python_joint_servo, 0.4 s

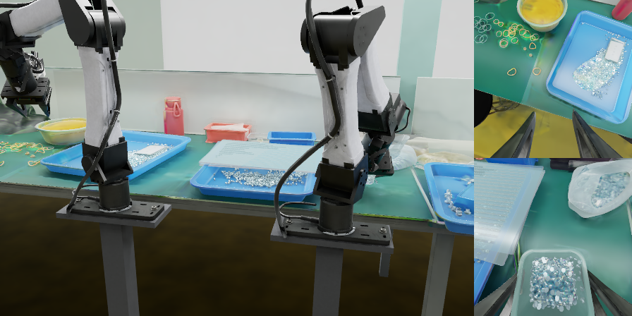R joints -25 74 20 1 -26 -27, 282 -277 43, 68 17 -71, 21 -98 -3, 80. L joints 72 88 72 -53 29 50, 183 531 179, 55 16 -82, 28 -96 0, 51. Camera -807 -226 418, 93 22 -30, 23 -97 0
right.servo_j([-0.432, 1.291, 0.346, 0.026, -0.450, -0.474])
right.gripper.move(0.080)
left.servo_j([1.250, 1.531, 1.259, -0.927, 0.500, 0.877])
left.gripper.move(0.051)

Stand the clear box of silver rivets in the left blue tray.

right.servo_j([-0.438, 1.117, 0.409, -0.152, -0.463, -0.484])
right.gripper.move(0.076)
